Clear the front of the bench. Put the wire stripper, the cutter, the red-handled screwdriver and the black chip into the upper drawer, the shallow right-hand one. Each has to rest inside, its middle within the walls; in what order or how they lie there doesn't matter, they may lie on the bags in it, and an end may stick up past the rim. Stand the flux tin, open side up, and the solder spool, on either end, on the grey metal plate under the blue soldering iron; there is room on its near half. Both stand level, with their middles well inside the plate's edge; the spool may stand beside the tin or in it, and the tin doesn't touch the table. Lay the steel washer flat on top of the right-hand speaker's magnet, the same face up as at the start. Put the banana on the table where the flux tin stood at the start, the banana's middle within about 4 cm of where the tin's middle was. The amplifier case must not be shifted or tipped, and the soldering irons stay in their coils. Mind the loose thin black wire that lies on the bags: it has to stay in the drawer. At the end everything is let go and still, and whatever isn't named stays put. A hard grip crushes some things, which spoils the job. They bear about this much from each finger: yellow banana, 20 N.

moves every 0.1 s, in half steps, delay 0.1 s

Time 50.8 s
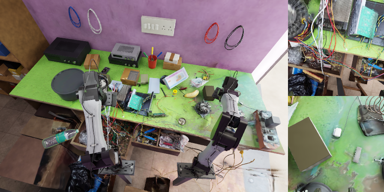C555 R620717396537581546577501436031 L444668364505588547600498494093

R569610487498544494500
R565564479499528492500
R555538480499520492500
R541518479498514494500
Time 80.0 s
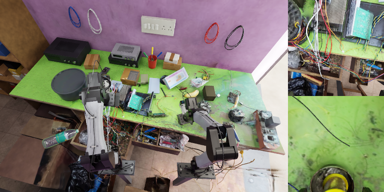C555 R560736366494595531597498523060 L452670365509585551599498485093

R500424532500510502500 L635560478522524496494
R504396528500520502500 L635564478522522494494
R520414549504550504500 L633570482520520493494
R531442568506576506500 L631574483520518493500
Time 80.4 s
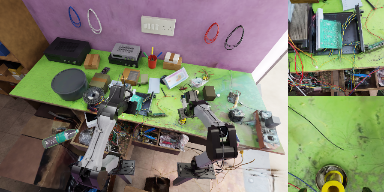C555 R561722372497595531599499515060 L479680363525575561593499463086

R541478571503596508500 L627574485520516493500
R549500567497606508500 L625574485520516493500
R553500568501612508500 L623572487520516493488
R555494572505614508500 L626578489520518495488
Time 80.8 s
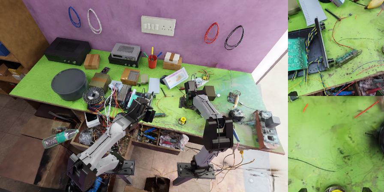C555 R564720384508595530595501469060 L505689360543562566585498447078

R559494574506614506500 L626588489518520495494
R563494574506616506500 L626592489516522497500
R566502580508614503500 L623594487516522497500
R566506585510614501500 L625598487516524497500
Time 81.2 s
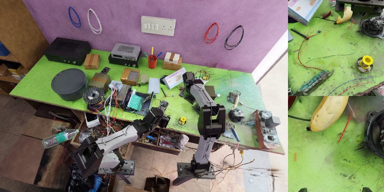C555 R569719398520595523566504425060 L530699359559547566575498434073

R562520584510592499500 L605622484514524499500
R558532580508572499500 L587644486512522503500
R548532553504546498500 L549652486505514510500
R538526533504528498500 L523648484501510512500
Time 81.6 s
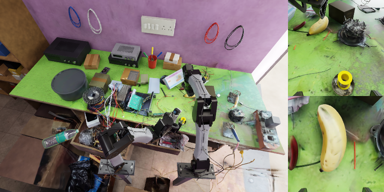C555 R574724413527595517533508406060 L548717358569537563568499426073

R529512510502516498500 L505608488501506510500
R522502500500510498500 L497580488499506510500
R522502494498508496500 L495548488499504510500
R522506494496506496500 L495528488500504506500
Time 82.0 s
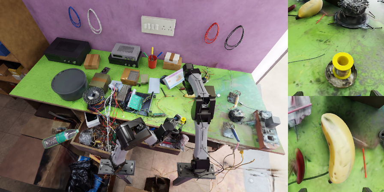C555 R575724416528594518528510405060 L548729358569538562567501426073

R522510492496506496500 L495520490500504506500
R520510493496504496500 L495522490498504506500
R518508493496504498500 L495522490499504508500
R512508493 L495522490499504508500
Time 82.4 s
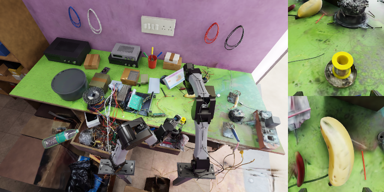C555 R577724415529594517527509404060 L548729358569537562566501425073

R506506496 L495520490498502506500
L497514492
L500508496
hold
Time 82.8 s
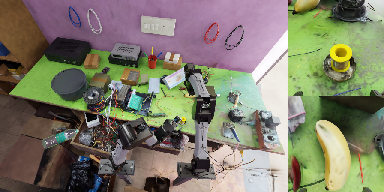C555 R578725415530594516526508404060 L548732357569539561566502425073

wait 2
R510522501500496500500 L513504511
R520546505500492500500 L528506524
R528568502496490500500 L547506541502502498500
R528570502496490500500 L566492555504502494500
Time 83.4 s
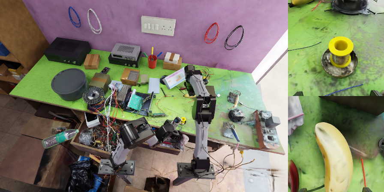C555 R581731416530594517526509404060 L550736358568543560565503424073

R520562503496490500500 L558494550504502494500
R510562499492492503500 L539500543504500494500
R502546496492492503500 L522502530504498494500
R498528496496494502500 L514502525504498494500
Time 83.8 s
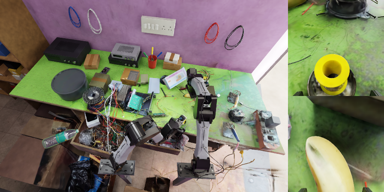C555 R584739417530594516528508404060 L557739362569542558563503423073

R494514498498494502500 L510496521504498494500
R494510496498496502500 L505496520
R494508496498496504500 L503496520
R496508496 L503496518
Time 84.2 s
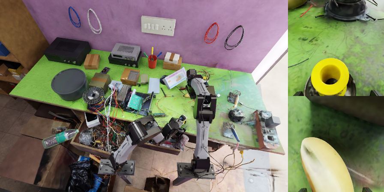C555 R584740417530594516529507404060 L558739362570540559563502423073

R496508498 L503496518
R496504500 L503496518
L501496516
L499496512
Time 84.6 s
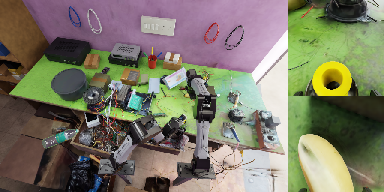C555 R583740416529594516530507405060 L558739363570540559564502423073

L500496506
L500496504
L502496502
L502496502
L502496500
L502496500
hold
L502496500
L502496500
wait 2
R500500500500500498495 L500496500500500500495
R500500500500500498495 L500496500500500500495
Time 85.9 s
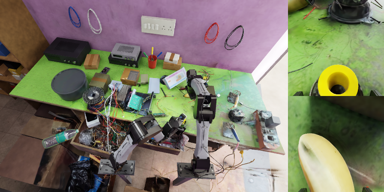C555 R583741416528595516530507405058 L558739364570540559564502423070

R502500500500500498495 L500496500500500500495
R502500500500500498495 L500496500500500500495
R502500500500500498495 L500496500500500500495
R502500498500500498495 L500496498500500500495
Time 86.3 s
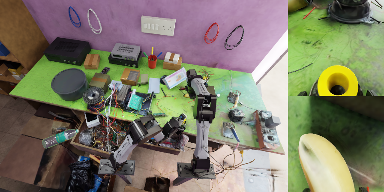C555 R583741416528595516530507405051 L558739364570540559564502423063

R502500498500500500495 L500496498500500500495
R502498498500500500495 L500496498500500500495
R500496498500500500495 L500496498500500500495
R500496500500500500495 L500496498500500500495
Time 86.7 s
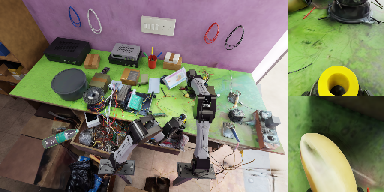C555 R583741416528594516530507405043 L559739364570540559564502423056

R500496500500500500495 L500496498500500498495
R500496500500500500495 L500498498500500498495
R500496500500500500495 L500498498500500498495
R500496500500500500495 L500498498500500500495
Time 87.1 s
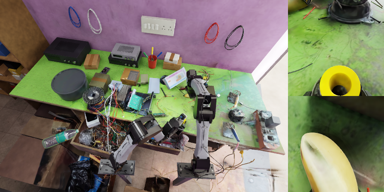C555 R583741416528594516530507405038 L559739364570540559564502423054

R500496500500500500495 L500498498500500500508
R500496502500500500495
R500496502502500500495
R500496504502500500495
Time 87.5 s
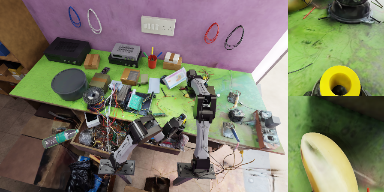C555 R583741416528594516530507405035 L559739364570540559564502423054

R500496502500500500508
hold
R500496504
R500496504
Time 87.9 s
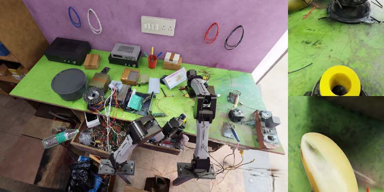C555 R583741416528595516530507405035 L558739364570540559564502423054

R500496504
R500496504
R500498504
R500498504
hold
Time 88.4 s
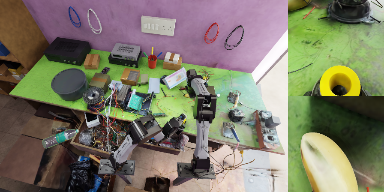C555 R583740416528594516530507405035 L558739364570540559564502423054

hold
hold
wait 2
R499484508 L500478500
R497464516 L500458500
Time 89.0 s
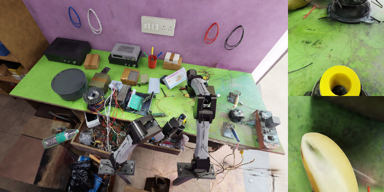C555 R583740416528595516530507405035 L558739364569541559564502423054

R484426497 L489428493
R472402474 L481408485504502496500
R453412429 L458438467504504494500
R433408405514504499500 L440476450504506494500
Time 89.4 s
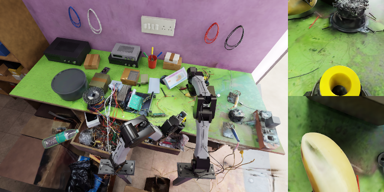C555 R583733411528595510530501405035 L554725362570539560564502423054

R413426380514504499500 L425518435500508500500
R409454370512506499500 L423532431498508504500
R414480364508508499500 L429520431502510500500
R420492361506510500500 L433512431502510498500
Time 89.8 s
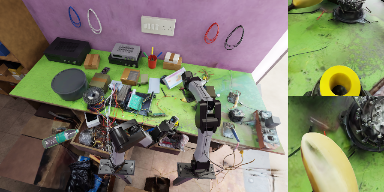C555 R569725391529595513530504405035 L539727352571538559563502423054

R426500367506512500500 L435516432502510500500
R429508373508512499500 L439518436502510500500
R449534405510512499500 L459514453502510502500
R469558434508510501500 L473514466500508502500
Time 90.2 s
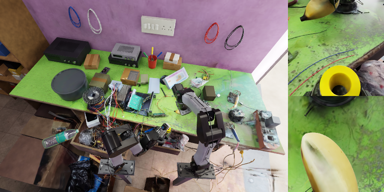C555 R557728371529595513529504404035 L528729342573536557561501421054

R489562461506510500500 L493506480502508502500
R498552470502506498500 L501504488502506502500
R497538482 L505502492502506502500
R497536482 L505504492502506502500
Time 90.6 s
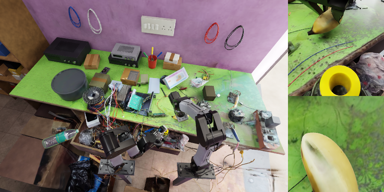C555 R556736368529594516525508404035 L526729341574536557561501420054

R499530482 L506504494500506502500
R499524480 L506506494500506502500
R497516482 L506506494
R497514484 L504506496
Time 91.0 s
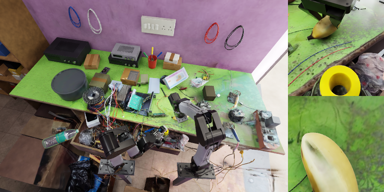C555 R556738368529594515525508404035 L526729340575536556559501419054

R497514484498500498532 L502506496
R499512486498500498532 L502508498
R499508490500502500515 L500508500
R500504494 L500506500
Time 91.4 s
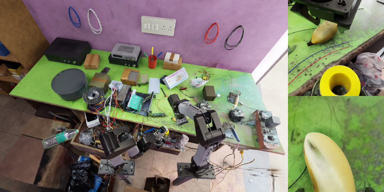C555 R556739366531594515525507403066 L527729340575536555558502419054

hold
hold
hold
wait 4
R497478512500498500514
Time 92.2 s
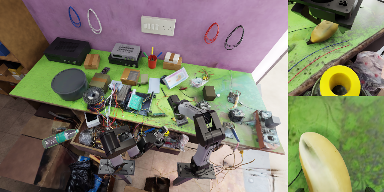C555 R556740366531594515525507403066 L527729340575536555558502419054

R496460522500498500514
R494406527502498502507
R496364522
R509334511508480501500 L524498498500506500500
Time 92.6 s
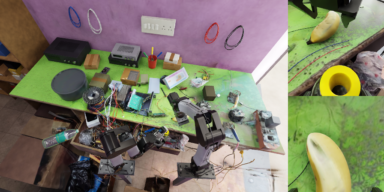C555 R556730365532594510525502403080 L527729340575536555558502419054

R521322507512462501500 L546496495500510500500
R540334497510432497500 L590490492502520498500
R558350492505408492500 L622482489504528496500
R565364483501392486500 L639482486504534496500
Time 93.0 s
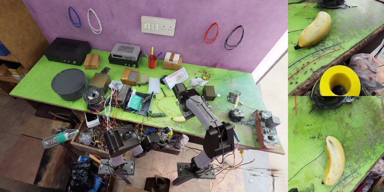C555 R561704364528593523547508412080 L538730339579537549552502414054

R563370481499380484500 L643482484504536496500
R557376482501376484500 L643484486504538496500
R553380480503372484500 L644486490504540494500
R539394483503382486500 L636490494504540494500
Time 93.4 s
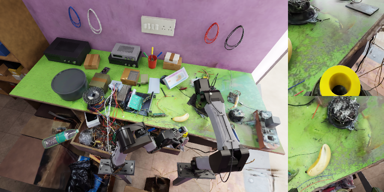C555 R575684359519591536585503447080 L561729338587536534536501407054

R527404486505390488500 L628494497502538494500
R512430493508412493500 L622496501502538494500
R502448502508432495500 L619496508502538494500
R492472505504454500500 L617498514504538494500
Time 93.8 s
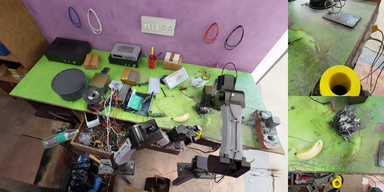C555 R582672357508590543599499485080 L582731338592536517518500402054

R490482507504470502500 L614498520503536492500
R492490507502482504500 L606498527503534492500
R496490506502490504500 L596498529503532492500
R498490506502494504500 L572494521503526492500
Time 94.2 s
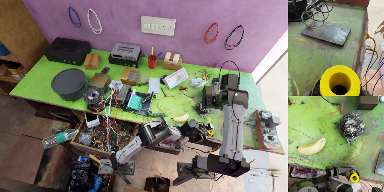C555 R581671357504590544600498496080 L600734341594534501501499400054

R498490506502496504500 L551490516503520492500
R498492504 L527488512502514494500
R498496502 L513488511502508496500
L503490514
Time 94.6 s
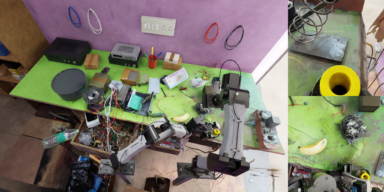C555 R581670358501589545600499498080 L606734341594532493493500400054

L501492516
L501492518
L501492518
L501494516
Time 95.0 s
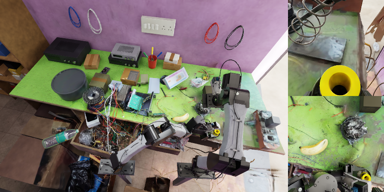C555 R581670358501589545600500498080 L606733342595532493492500400054

L501498508
hold
hold
hold
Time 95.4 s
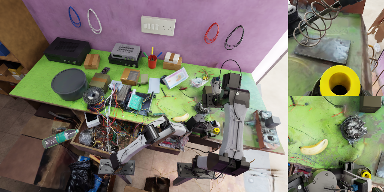C555 R581670358501589545600500498080 L606733343595531493492500400054

hold
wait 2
L524502496500500498500
L548504495500500496500
L568508493500500494500
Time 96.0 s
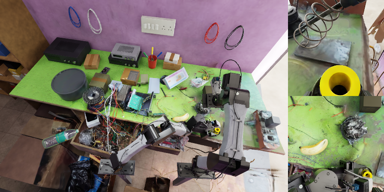C555 R581670358501589545600500498080 L609733345595530493492501400054

L575512489
L573510481
L569506481
L553502488
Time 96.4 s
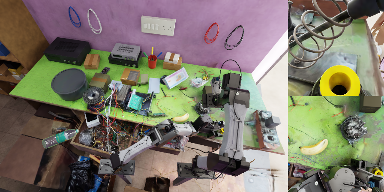C555 R581670358501589545600500498080 L621735343595529491490502401054

L542504493
L524504496
L512506497
L506502496
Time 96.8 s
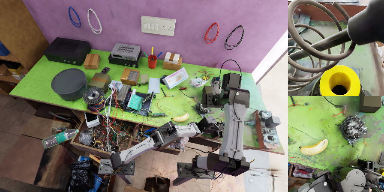C555 R581670358501589545600500498080 L626736343595529491490502400054

L506500494
L506500494
L506500494
L504500494
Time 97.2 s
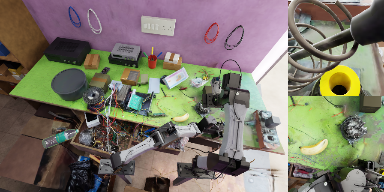C555 R581670358501589545600500498080 L626736343596528492491502400054

L502502496
hold
hold
hold
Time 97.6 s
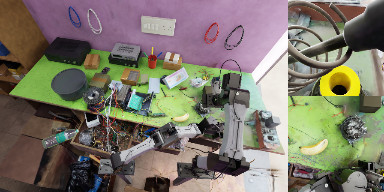C555 R581670358501589545600500498080 L627736342596529493492501400054

hold
hold
L500502500500502500514
L500502500500502500508
hold
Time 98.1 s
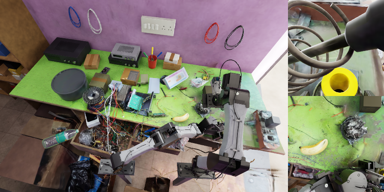C555 R581670358501589545600500498080 L627735342596528493492501400065

L498504502
L498504500
L498504500
L498504500
L478498502
L458492501
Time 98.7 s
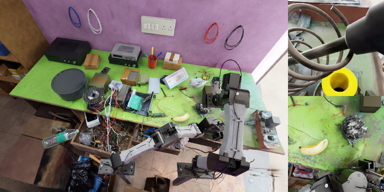C555 R581670358501589545600500498080 L627735342596528493492501400062

L432482499498500504500
L414458506498498506500
L393430518501492510500
L378404529503486512500
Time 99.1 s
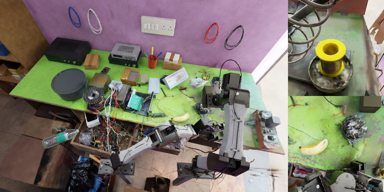C555 R581670358501589545600500498080 L614738341594534493493498400062

L384386530505486510500
L398378531508486505500
L426404525508488503500
L443434518508492501500
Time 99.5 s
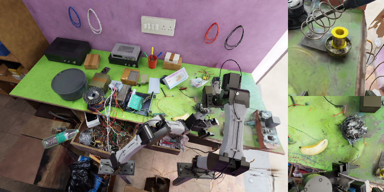C555 R581670358501589545600500498080 L598724344591540498499497400062

L463462513506494502500
L471476508506496502500
L478472508506496500500
L480466507508496497500
